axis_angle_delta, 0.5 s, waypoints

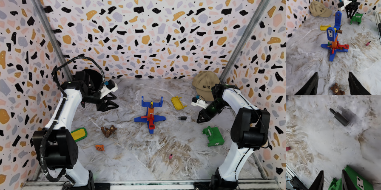R 331 -286 100, -9 38 -92, 61 -71 -35, 29. L 345 185 251, 21 -81 -55, -96 -28 3, 52. Camera -139 70 867, 65 -3 -76, -2 -100 3

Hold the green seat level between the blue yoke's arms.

right position: -2.8 -2.6 2.9; rotation: -0.64 0.07 -0.77 26.3; gripper: 2.8
left position: 0.0 0.0 0.0; rotation: 0.18 -0.12 -0.98 0.4; gripper: 5.2
